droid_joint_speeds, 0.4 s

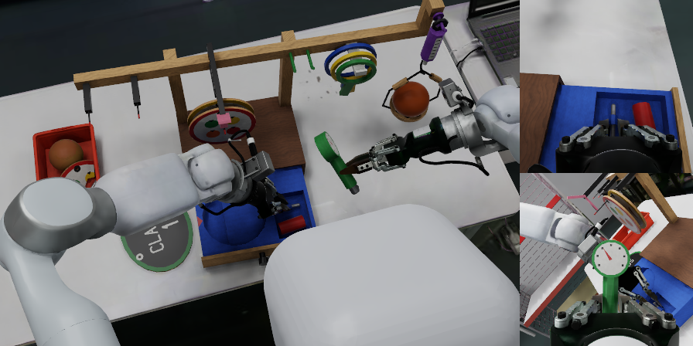R joints 24 19 -82 80 87 -22 -67, 441 -216 236, 6 93 -37, 65 -32 -69, 22. L joints -25 -77 97 -75 -72 15 23, 475 -120 39, 0 -53 -85, -100 0 1, 13. Camera -31 79 1314, 42 -12 -90, -27 -96 0

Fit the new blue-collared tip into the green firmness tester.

[0.00, 0.00, 0.00, 0.00, 0.00, 0.00, 0.00, 1.00, -0.10, 0.15, -0.13, -0.29, 0.19, 0.12, -0.04, 1.00]
